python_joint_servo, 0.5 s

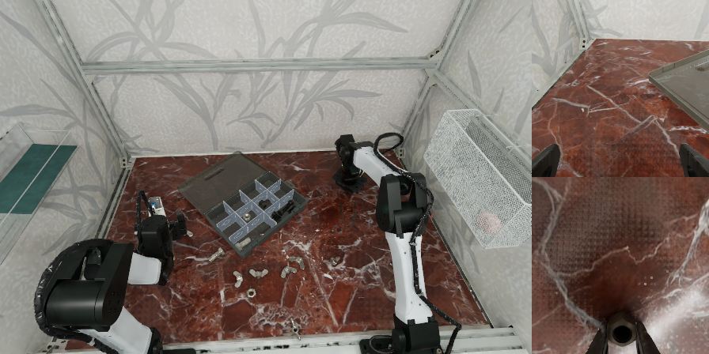R joints 5 141 121 -59 13 50, 519 -297 14, 19 -20 -96, -72 -70 1, 20. L joints -3 92 21 50 -18 -2, 384 342 81, 90 27 -35, 27 -96 -7, 93. Camera -120 36 816, 67 -3 -74, -5 -100 0
right.servo_j([0.090, 2.467, 2.113, -1.037, 0.230, 0.868])
right.gripper.move(0.020)
left.servo_j([-0.049, 1.603, 0.363, 0.870, -0.319, -0.039])
left.gripper.move(0.093)

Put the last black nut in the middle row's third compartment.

right.servo_j([0.108, 2.412, 2.164, -1.149, 0.233, 0.886])
right.gripper.move(0.000)
